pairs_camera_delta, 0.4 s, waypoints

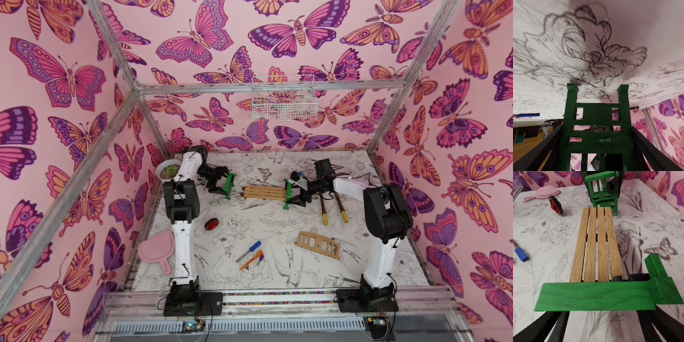R 149 102 954, -81 28 51, 14 -74 65, 80. L -135 70 1004, 66 51 55, 24 -83 50, 80. Camera 887, -2 -64 -77

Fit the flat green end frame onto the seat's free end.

R: position x=+0 y=+0 z=+0 grip=-41 | L: position x=+37 y=+17 z=-12 rotation rx=-10.6 ry=+1.1 rz=-7.6 grip=-40
